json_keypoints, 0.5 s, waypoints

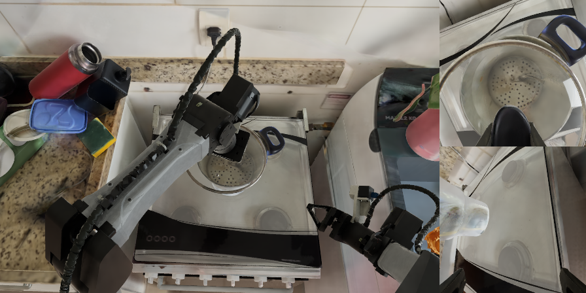R 263 -251 20, 66 53 -53, 0 -71 -71, 93. L 370 -4 170, 35 -11 -93, -34 -94 -2, 33. Camera 35 -4 779, 48 2 -88, 3 -100 -1
{"right": {"points": [183.4, -314.3, 83.5, 262.9, -210.7, 59.7, 262.4, -290.6, -20.5]}, "left": {"points": [328.2, 9.2, 281.7, 360.7, -29.1, 169.6, 379.0, 20.7, 170.4]}}

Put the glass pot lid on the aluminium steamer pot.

{"right": {"points": [183.6, -313.6, 84.2, 263.1, -210.1, 60.6, 262.3, -289.7, -19.8]}, "left": {"points": [333.6, -0.9, 289.1, 377.0, -39.8, 182.1, 391.6, 0.2, 181.9]}}
